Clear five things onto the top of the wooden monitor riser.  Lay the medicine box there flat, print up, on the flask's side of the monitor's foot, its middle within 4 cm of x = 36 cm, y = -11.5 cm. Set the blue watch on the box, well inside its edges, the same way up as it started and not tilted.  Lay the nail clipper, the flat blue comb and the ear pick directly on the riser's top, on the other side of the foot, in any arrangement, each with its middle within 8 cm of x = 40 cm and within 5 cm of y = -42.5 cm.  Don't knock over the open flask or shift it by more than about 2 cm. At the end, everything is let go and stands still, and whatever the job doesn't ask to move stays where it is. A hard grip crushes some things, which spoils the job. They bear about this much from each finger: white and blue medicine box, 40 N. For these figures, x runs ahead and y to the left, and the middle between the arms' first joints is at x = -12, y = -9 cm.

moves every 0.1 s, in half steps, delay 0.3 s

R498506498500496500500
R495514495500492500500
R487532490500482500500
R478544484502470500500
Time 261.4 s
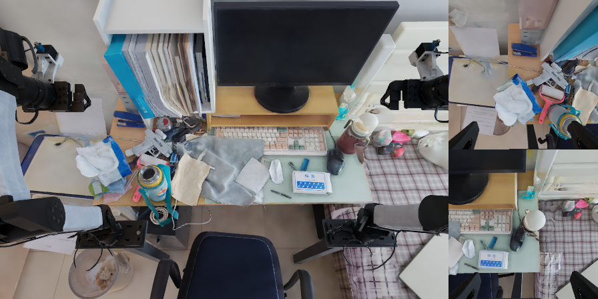C562 R614636361498588548600502500095 L399636360499588548600500501095

R469556479506458503500
R465562478510450504500
R471538489510462502500
R471538493512458502500
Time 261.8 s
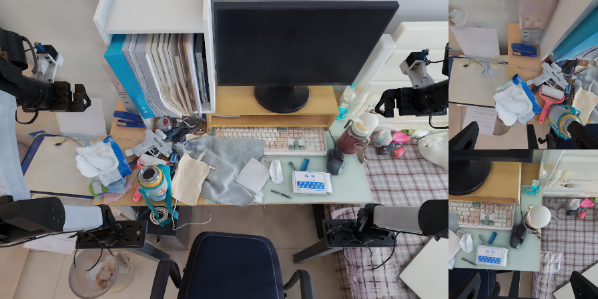C562 R612643359494589544600503508095 L399636360499588548600500501095

R469544493512454502500
R471540489510462504500
R470544485508458503500
R467548489512454504500
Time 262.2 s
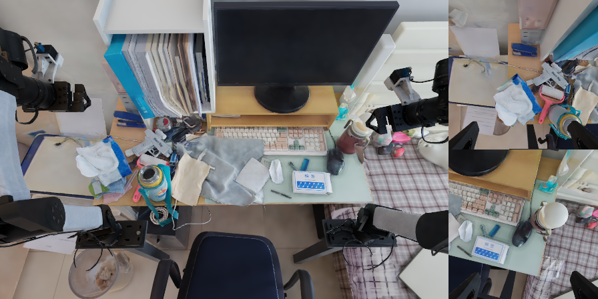C562 R609653356485589543596503526095 L399636360499588548600500501095

R472540487510462504500
R468546485508458503500
R466546486512454504500
R472538485509462506500
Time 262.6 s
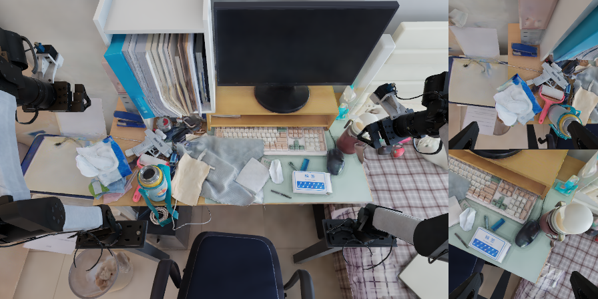C562 R606663353477589540590504544095 L399636360499588548600500501095

R468544483507460505500
R466548482509454506500
R470542483507462505500
R467548480505458507500
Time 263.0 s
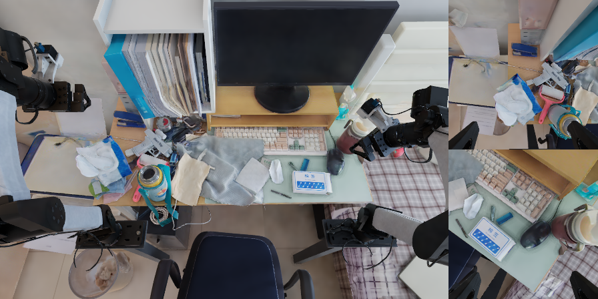C562 R602672351469588536580503560095 L399636360499588548600500501095

R464552482507454507500
R468546483505462507500
R465552478503460507500
R463554480507454507500
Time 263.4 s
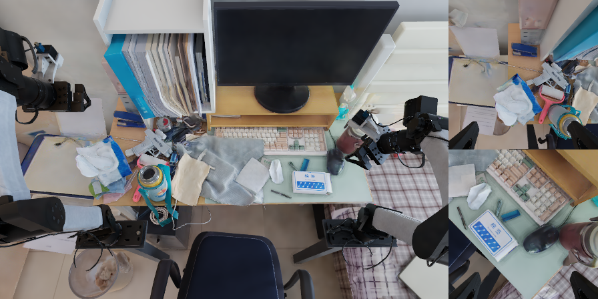C562 R600680348463588532568502573095 L399636360499588548600500501095

R465544480503462509500
R463552476503458509500
R461556478505454507500
R465546478503462509500
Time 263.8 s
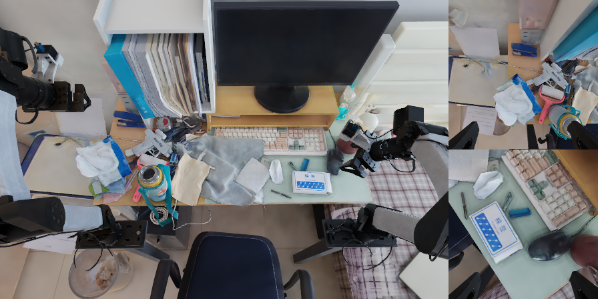C562 R597689346458587525554502584095 L399636360499588548600500501095

R465546476503462509500
R466540482505464509500
R465544476503462509500
R471530479501472508500
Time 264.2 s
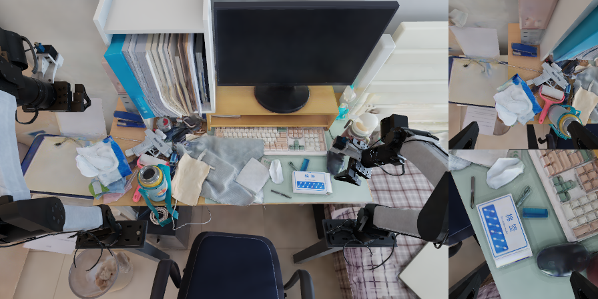C562 R594698343454587517537501593095 L399636360499588548600500501095

R475522482501476508500
R474518484501478508500
R473522477496480510500
R476520476496482510500
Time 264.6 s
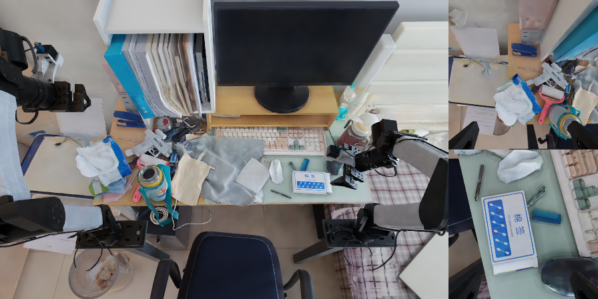C562 R591705342452587512523500597095 L399636360499588548600500501095

R478516476496484510500
R477514478496484510500
R476514476494484509500
R476516476494486509500
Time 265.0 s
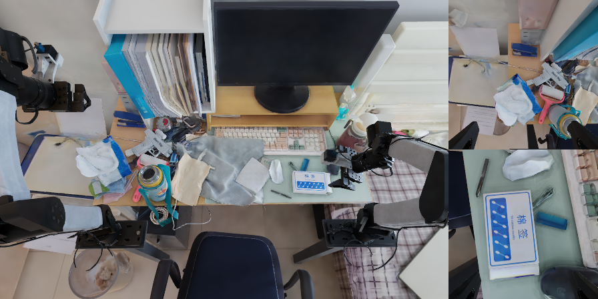C562 R590709341452587509515498599095 L399636360499588548600500501095

R478510476492488509500
R481504477492492509500
R483500479492494509500
R485498479492496509500
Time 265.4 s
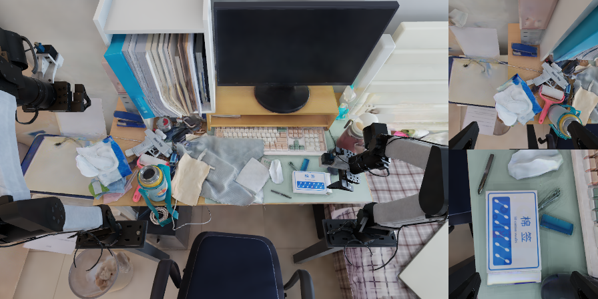C562 R589711341451587507509497600095 L399636360499588548600500501095

R485498479492496509500
R483498477492496509500
R485498477491498509500
R489498480491498507500
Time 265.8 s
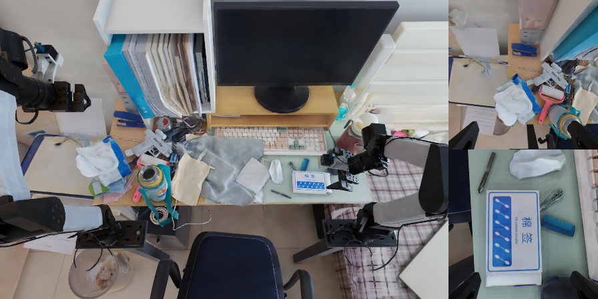C562 R589712341451587507508497600095 L399636360499588548600500501095

R494498487493500503500
R497500491
hold
hold
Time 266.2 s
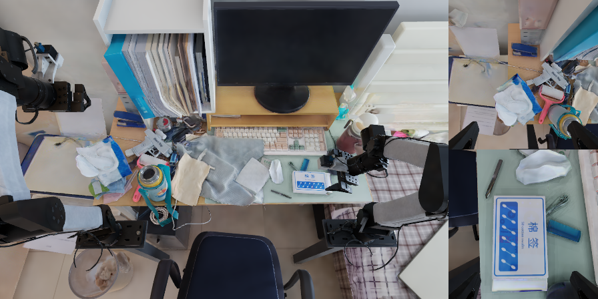C562 R587712339448585504506499600095 L399636360499588548600500501095

hold
hold
hold
R498508502
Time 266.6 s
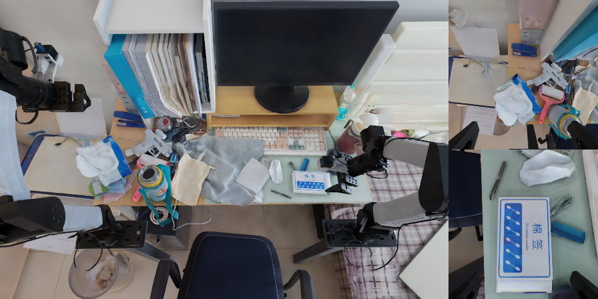C562 R587712338448585502506501600095 L399636360499588548600500501095

R496518501
R496534501
R497540506
R498536512
R499530518506500499500
R501526520508500499500
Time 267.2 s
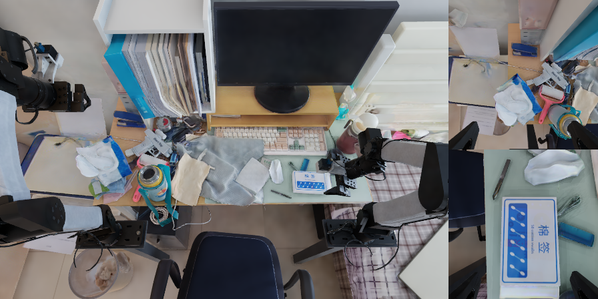C562 R586715336447585501505503600095 L399636360499588548600500501095

R501526516506502499500
R502524514506502499500
R502516514506502499500
R502516514
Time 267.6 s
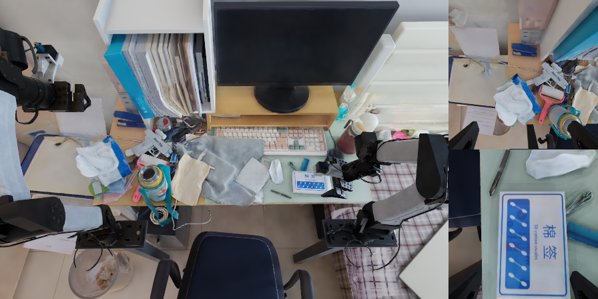C562 R585720336447585500505503600095 L399636360499588548600500501095

R502518512
R500518510
R500514510504500501495
R502508512504500501495
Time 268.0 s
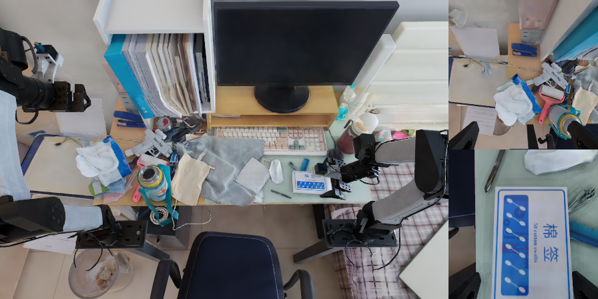C562 R585722336448585501505502600095 L399636360499588548600500501095

R502504511504500501495
R500502510
R502502511
R502502511
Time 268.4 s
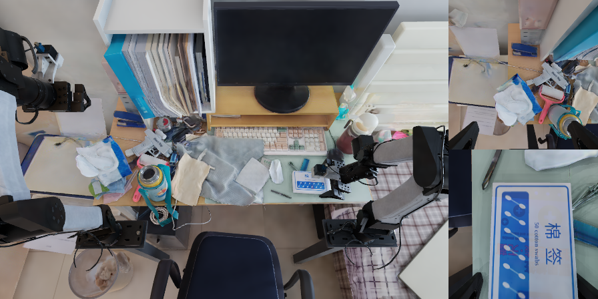C562 R585724336447585501505502600090 L399636360499588548600500501095

R501502508
R501500508
R501500506502500498495
R501500504500502500495
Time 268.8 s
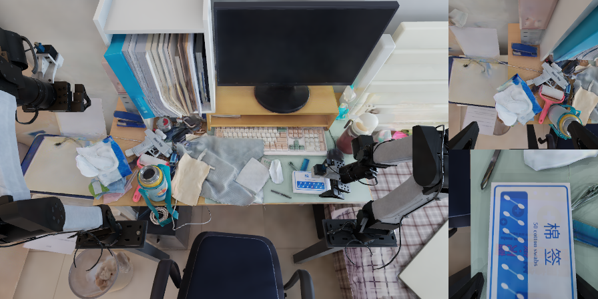C562 R585724337447585502505501600088 L399636360499588548600500501095

R502500502500502500493
R502500502500502500493
R500498502500500500493
R500498502500500500493
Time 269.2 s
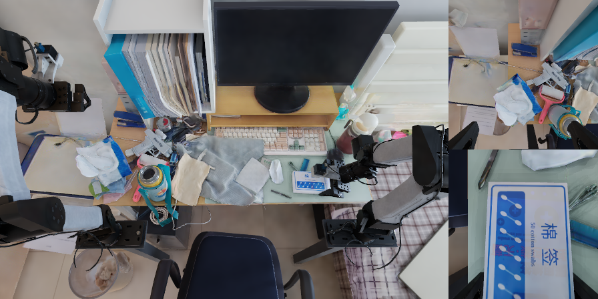C562 R585724337447585502505501600083 L399636360499588548600500501095

R500498500500500500493
R500498500500500500493
R500498500500500500493
R500498500500500500493
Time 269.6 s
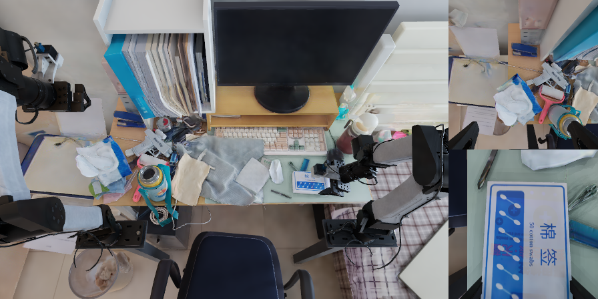C562 R585724338447585503505500600073 L399636360499588548600500501095

R500498500500500500495
R500500500500500500495
R500500500500500500506
hold
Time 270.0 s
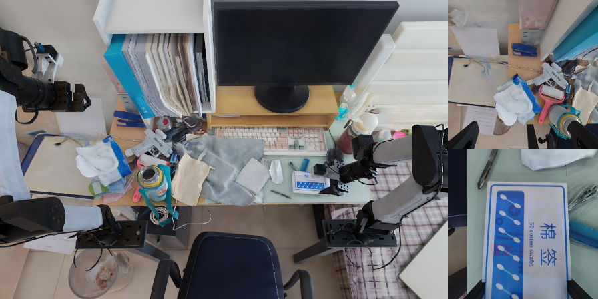C562 R585724338447585503505500600070 L399636360499588548600500501095

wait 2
R500490500
R500480500
R498452502
R495430503500504500500
R472418512498516500500
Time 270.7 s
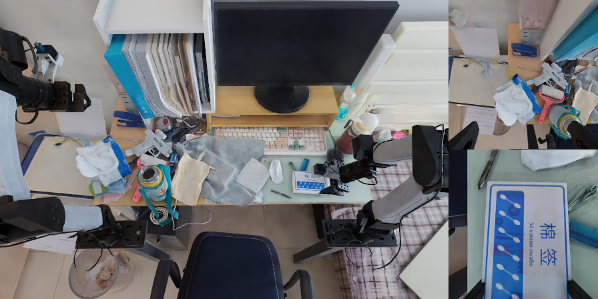C562 R585724338447585502505501600070 L399636360499588548600500501095

R447420516494528501500
R422430522488542502500
R417436535488556502500
R417440551490566498500
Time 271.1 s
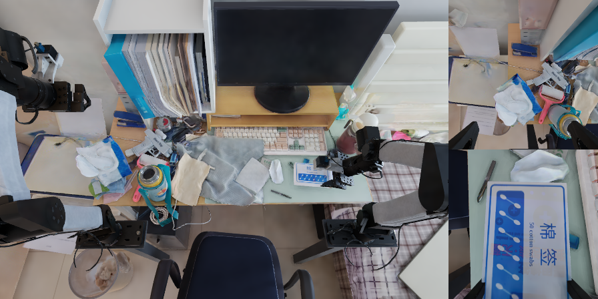C562 R583713341448585508508495600070 L399636360499588548600500501095

R418438568494572497500
R420432580500576498500
R419428588504578499500
R419430590506578499500
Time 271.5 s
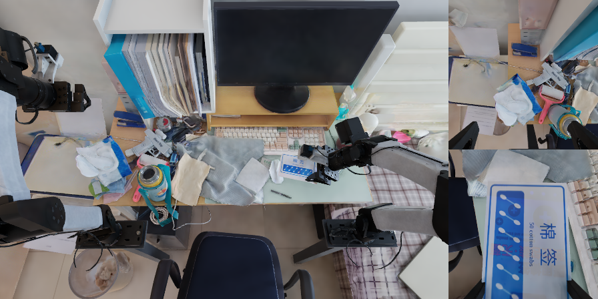C562 R568702342448585511524502597070 L399636360499588548600500501095

R419432590506578499500
R419432590508578501500
R421430587508578501500
R430442582508572499500
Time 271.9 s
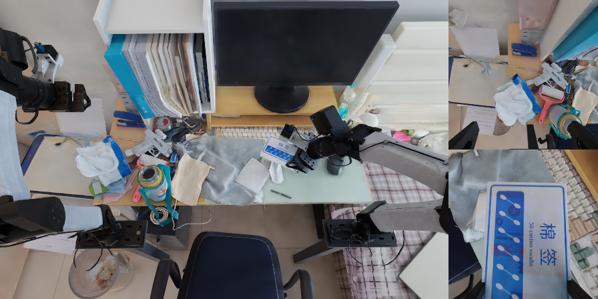C562 R552692350455586522550504587070 L399636360499588548600500501095

R439452577508566499500
R459466564508554499500
R461476567509552497500
R456478572511552498500
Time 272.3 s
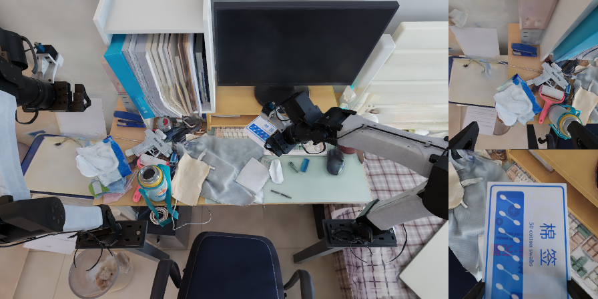C562 R537682360463587534573504568070 L399636360499588548600500501095

R461482565512542500500
R463494569512540500500
R466502575512540500500
R466500572512534500500
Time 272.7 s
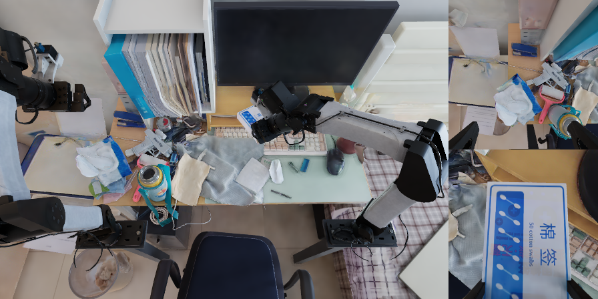C562 R528679368473588540586503551070 L399636360499588548600500501095

R466510573512532500500
R468514576512532498500
R468512574514528500500
R471520578514528498500
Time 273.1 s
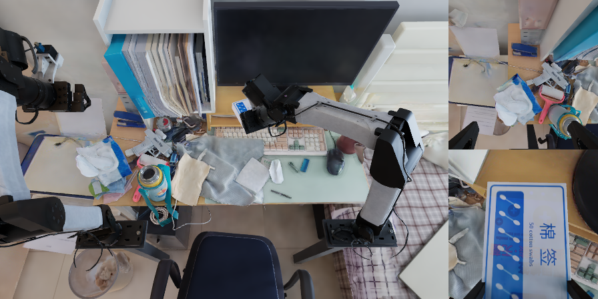C562 R523681377480588543593503537070 L399636360499588548600500501095

R480520574514526498500
R480514576514524498500
R489512569514518498500
R496510562514514498500
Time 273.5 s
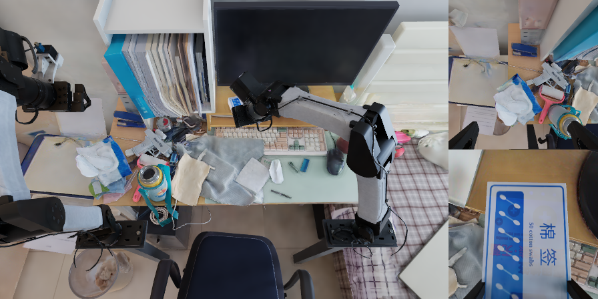C562 R517686385485588544596503528070 L399636360499588548600500501095

R503508559514512498500
R503506555514512498500
R502504553514510498500
R501500545514508498500
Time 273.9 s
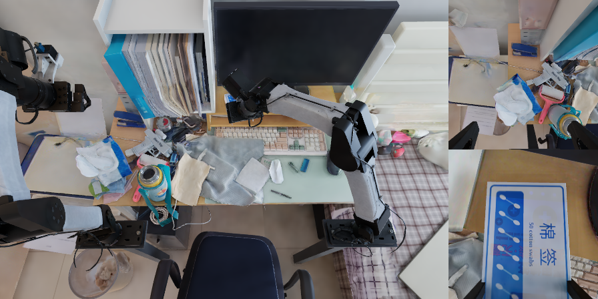C562 R513689391487588545597503523069 L399636360499588548600500501095

R503504541512508498500
R504506537512508498500
R502510539512508498500
R502512537514508498500
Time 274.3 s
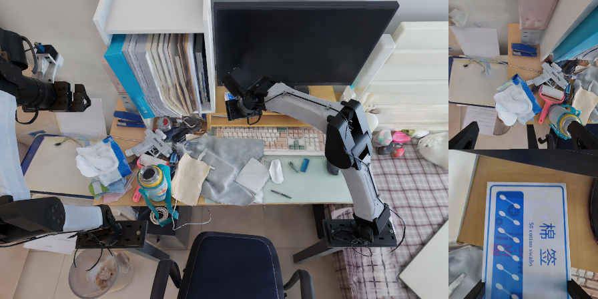C562 R513691394488588545598503522069 L399636360499588548600500501095

R502508537514506498500
R502508535512506500500
R503508533512506498500
R503508533512506498500
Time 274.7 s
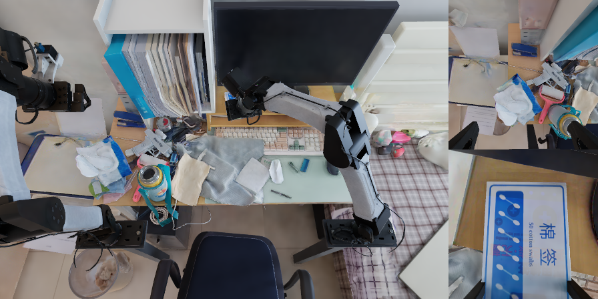C562 R513692395488588546598502521069 L399636360499588548600500501095

R503506531512506498500
R503506531512506498500
R503504529510506500500
R503500521508504499500
R502496512506502501500
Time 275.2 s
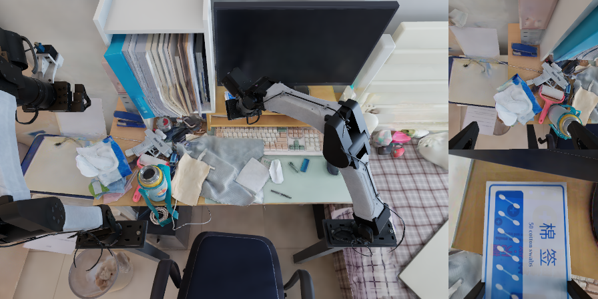C562 R513692396488588547598502521069 L399636360499588548600500501095

R499494506
R498496502
hold
hold
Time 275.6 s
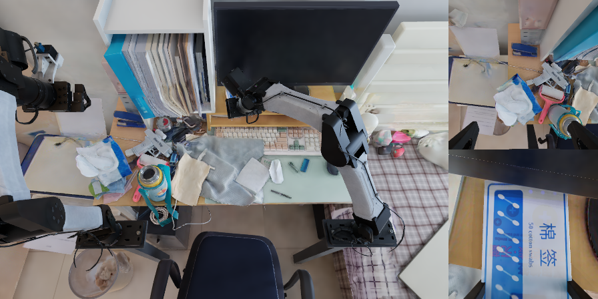C562 R514693399490586550598501519069 L399636360499588548600500501095

hold
R501498496
R501500496
R501500496
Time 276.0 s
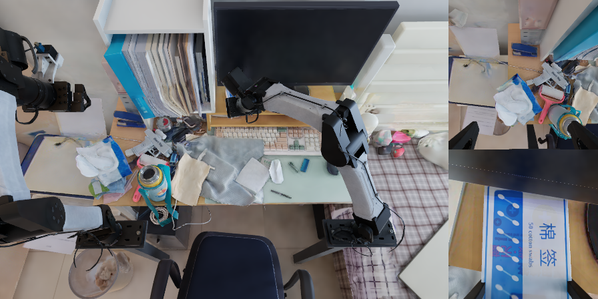C562 R513693399489585551598501519069 L399636360499588548600500501095

R501498496
R500496498
R498496498
R498496498
R498496498500500500525
R500496498500500500525
R500496498500500500515
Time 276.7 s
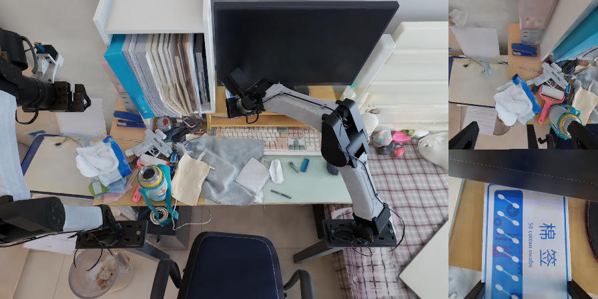C562 R513693399490586551598501519069 L399636360499588548600500501095

hold
hold
hold
R501490494
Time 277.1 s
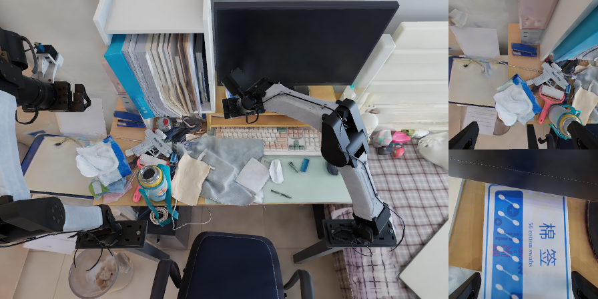C562 R513693399490586551598501519093 L399636360499588548600500501095

R502484490
R505464479 L508508501
R509446467 L516518501
R521440445502506500500 L534536501496500499488
R526446425504512501500 L546548501496498499488
R529462424504514501500 L544544503498496502494
R534480430504516501500 L542546505498492502488
R540494438506520501500 L543548509500490502488
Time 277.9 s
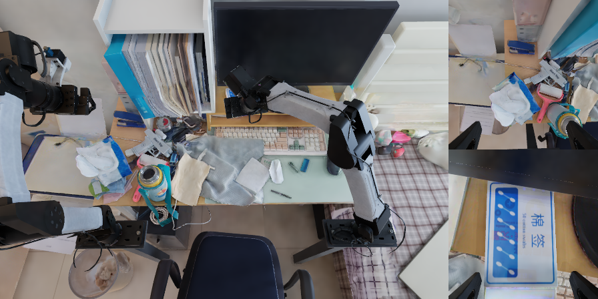C562 R516688395491585551598500518093 L403640360501589546600500499086

R546500439508522501500 L549554510500488500493
R529492458510518504500 L533540509500488500500
R530492466511520506495 L533538511502488500488
R539498472511520506495 L539542512502488500488
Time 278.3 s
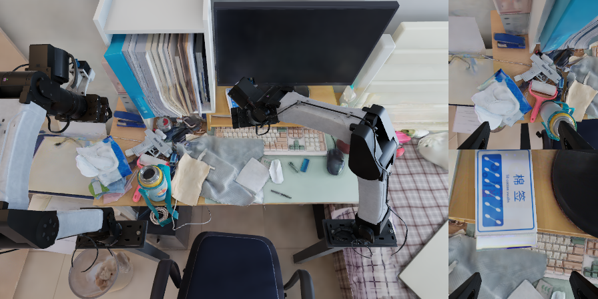C562 R523686382496586552599498512093 L413649360502591542600500496072

R554512464512522504493 L551558508500490502494
R541506474510518504494 L537544508500490502500
R538508478511518506493 L535544512500488502488
R544512481513520506493 L538550514500488502488
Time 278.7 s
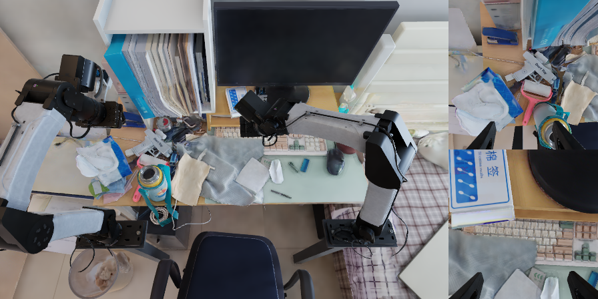C562 R530687375500584554600497504088 L421658361502592540600499497060

R559522473512522504493 L549566512496490501493
R544512481510516504493 L537554508496490501500
R541512482511516506493 L535552512498490502488
R546514481513518506493 L539554512500490502488
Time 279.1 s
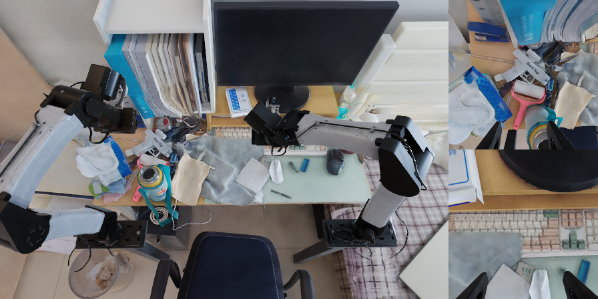C562 R539691370505583556600497495078 L429665361501592538600500497048

R563524474512522504493 L549568510496492501494
R545514483510518502493 L535554508496492501500
R545514485512518504493 L529556509498492502491
R551518484512520504493 L529560509500494502491
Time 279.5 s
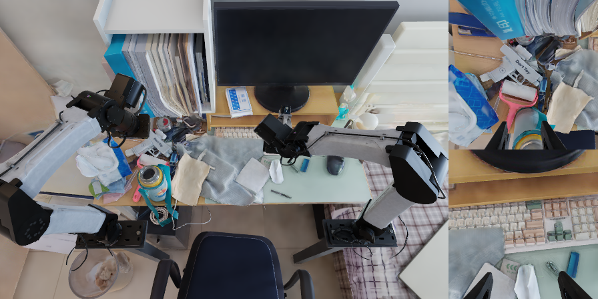C562 R548695365509581558599497488068 L436674361501593535600499498036

R569528475512522502493 L538578506495496503495
R549518484510518502493 L526562504495496503500
R543520487510518502493 L519562507498498502500
R542526489512520504493 L517566507500500502500
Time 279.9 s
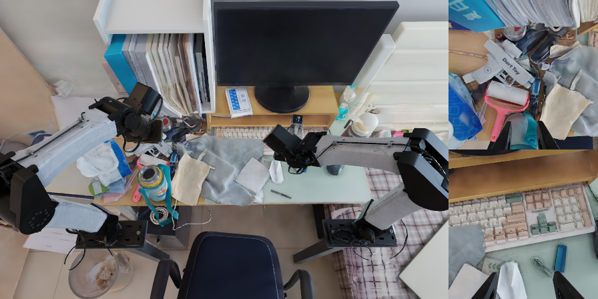C562 R557699360514579559598498480058 L443684362502594533600499498027

R554536480512520502493 L520580503497502504500
R545528485510518502493 L516570501
R532524493510516502493 L512558504500502502500
R518522499512516504494 L509548506500502500500
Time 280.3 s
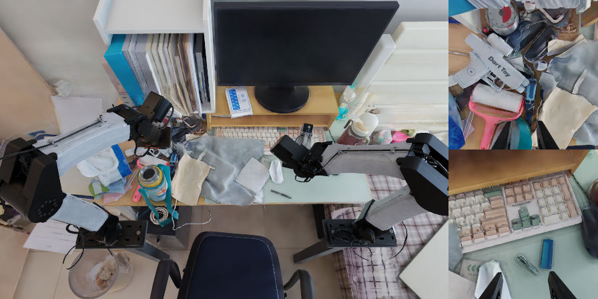C562 R564705356518578560596498473048 L447694362501595530600499497027

R519528497510514502500 L508548503
R521532493506514499500 L506546499498504502500
R519530495505512497500 L505540497
R517524497505510497500 L505534495498506502500
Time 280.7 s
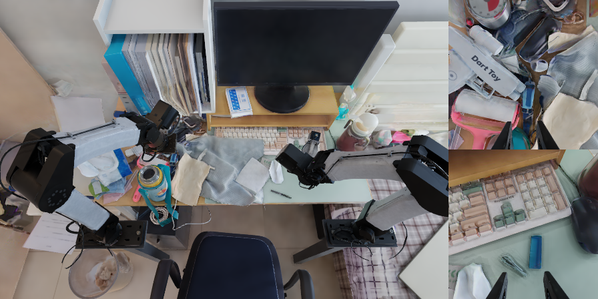C562 R569709354521576561594500467039 L449703363502596529600500495027

R515522496505508497500 L505530495496506501500
R515522494503508496500 L503530492495506503500
R515522494503508494500 L502530490495506503500
R515522492503506494500 L500532488495506503500
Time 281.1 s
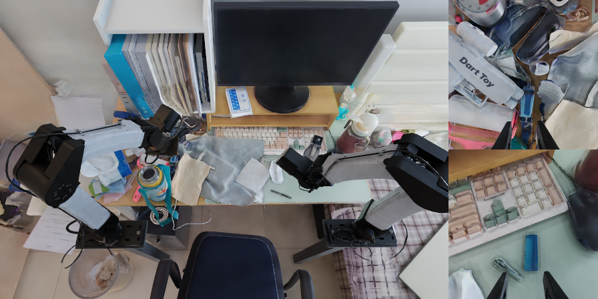C562 R571713353523575561593502462038 L450707363502595530600499495027

R515518492501504494500 L500528488493504503500
R513512494501504494500 L500522490495504503500
R509508495501502494500 L500516490495504503500
R509508497501502494500 L498512489495504505500
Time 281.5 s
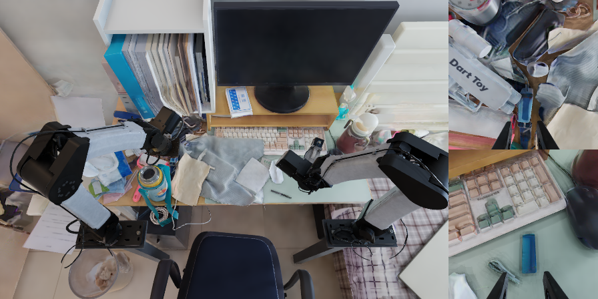C562 R572715353525575562592503460038 L450710364503595530600499493027

R509508495499502494500 L496514489495504505500
R511508496499502492500 L496514487495504505500
R509508495499502494500 L496512489495502505500
R507504495 L495508491
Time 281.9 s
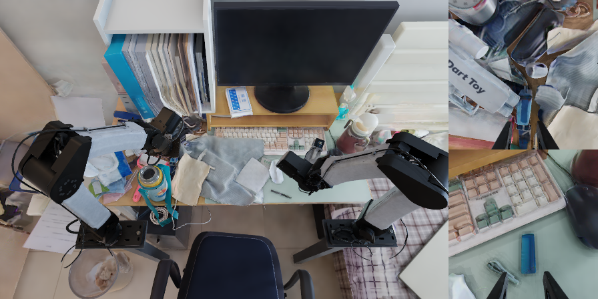C562 R573715353525575562591504459038 L451711364504595530600498493027

R505500497 L495504495
R502500498 L494502497
L494502497
L496500497
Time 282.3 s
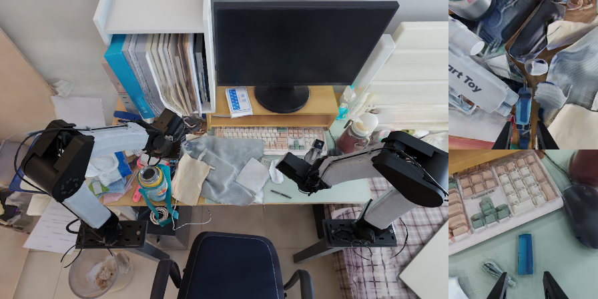C562 R573716353527574562591502459038 L451712363503596528600499492027

L496500499
hold
hold
hold
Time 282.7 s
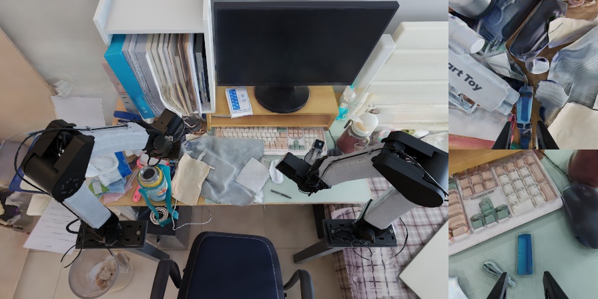C562 R574716353527574562591502458038 L451712362502596527600500492027

hold
R503506509 L500506498500502500500
R505512517 L503514496500506500500
R508526524 L503526494500508500500
R508532528 L507530495502510498500
R504528525 L510524500503508496500
R496524522 L513518506505508495500
